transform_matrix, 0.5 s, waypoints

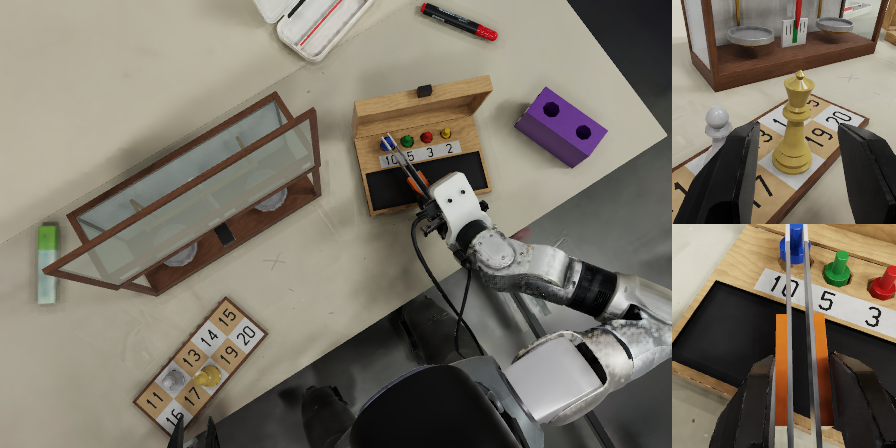R 258 -198 49, 83 1 -56, 2 -100 1, 22. L 158 239 80, 83 -56 -9, -55 -83 3, 33. Camera 151 26 952, 15 -10 -98, -54 -84 0
right matrix: 0.558 0.022 0.830 0.258 0.025 -1.000 0.010 -0.198 0.830 0.015 -0.558 0.049; gripper: 0.022
left matrix: 0.093 -0.555 0.827 0.158 -0.026 -0.831 -0.555 0.239 0.995 0.030 -0.091 0.080; gripper: 0.033

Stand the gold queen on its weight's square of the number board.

right matrix: 0.559 0.021 0.829 0.260 0.025 -1.000 0.009 -0.199 0.829 0.016 -0.559 0.041; gripper: 0.000
left matrix: 0.093 -0.554 0.827 0.158 -0.025 -0.832 -0.555 0.239 0.995 0.031 -0.091 0.080
